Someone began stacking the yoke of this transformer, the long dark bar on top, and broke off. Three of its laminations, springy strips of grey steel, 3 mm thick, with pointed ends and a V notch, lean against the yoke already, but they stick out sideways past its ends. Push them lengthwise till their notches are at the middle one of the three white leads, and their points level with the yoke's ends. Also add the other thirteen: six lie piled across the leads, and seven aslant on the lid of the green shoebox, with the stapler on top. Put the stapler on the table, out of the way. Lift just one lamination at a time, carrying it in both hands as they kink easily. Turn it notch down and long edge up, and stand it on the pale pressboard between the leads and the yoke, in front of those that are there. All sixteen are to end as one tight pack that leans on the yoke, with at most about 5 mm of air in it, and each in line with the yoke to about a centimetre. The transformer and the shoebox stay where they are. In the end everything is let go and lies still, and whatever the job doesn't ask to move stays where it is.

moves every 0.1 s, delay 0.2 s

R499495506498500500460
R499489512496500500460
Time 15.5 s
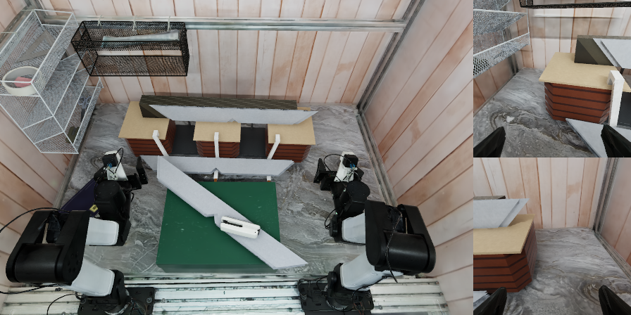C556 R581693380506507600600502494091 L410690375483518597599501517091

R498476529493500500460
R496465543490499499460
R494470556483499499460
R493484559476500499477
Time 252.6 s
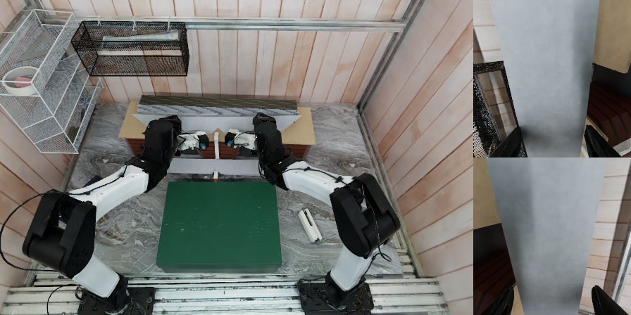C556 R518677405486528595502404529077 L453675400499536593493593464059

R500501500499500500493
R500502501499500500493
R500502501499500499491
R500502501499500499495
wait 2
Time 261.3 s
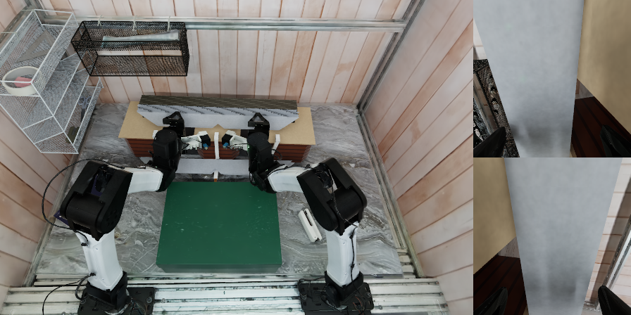C556 R518689412498515599496401515090 L451689412495522597495597478089

R499477480494501504500 L502482482494500499500
R500478475487502504500 L501485477486499499500
R501485472478502504492 L499492473477499499493
R500491471472502503493 L498499472471498500493
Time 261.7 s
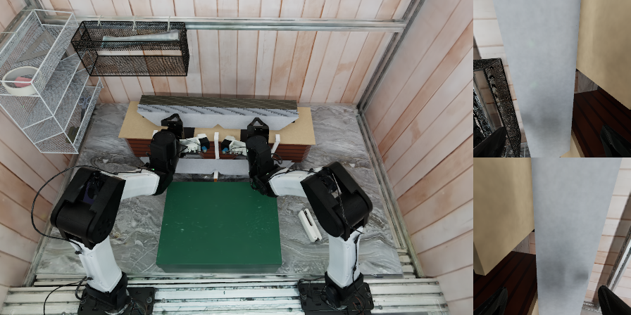C556 R517686407497522598497402521090 L452684407497526597495596474089

R500497471468502502491 L497504473467498500490
R500504468464501501494 L498508471464498500494
R501512464462501501493 L498514468461499500492
R502515462461501500500 L498517466460500500495
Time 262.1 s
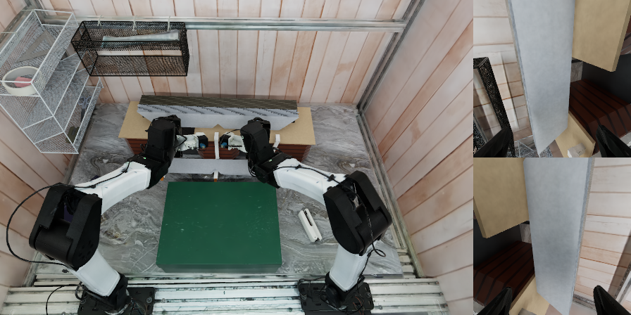C556 R516682402498545589500411545078 L451681401495549587495587450078

R503523464460501500500 L498524467460500501500
R503534467459500499500 L497536469459500501500
R504546468457500499500 L497548471457499502500
R507549469457500498500 L495551471456499502500
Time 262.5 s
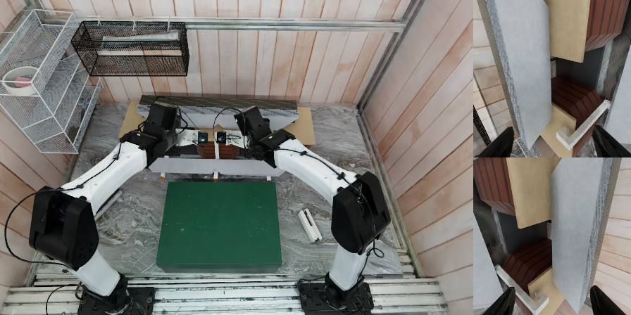C556 R514684395495573568502432574074 L452683395495577564494563423074

R507544470458501499500 L495546472458498501500
R505538470459501500500 L496540472459498501500
R504536471460501501500 L496539473461498500500
R504537471460500500500 L496539475461499500500
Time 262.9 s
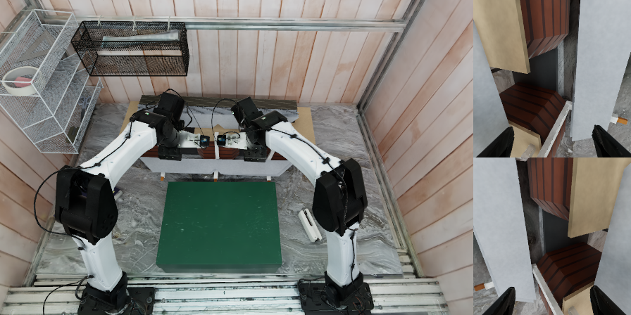C556 R515696392496591541502459591074 L452694391493593536494535407074

R505532473466500500500 L496534476467499500500
R506526474471499500500 L496527477472499501500
R506514474479499499500 L497516478480500500500
R504504478486499500500 L499507481486500500500
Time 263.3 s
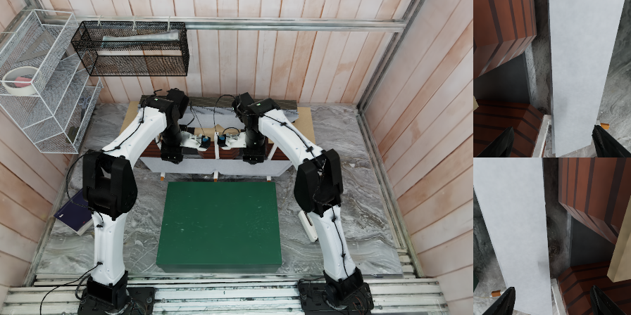C556 R515707390496599515503485599074 L451705390493599509495508400074

R503501481490499500500 L498504484491500499500
R502500485492499500500 L498503488493500500500
R502500487494499499500 L499504491494500499500
R502500488494499499500 L498504491494500500500
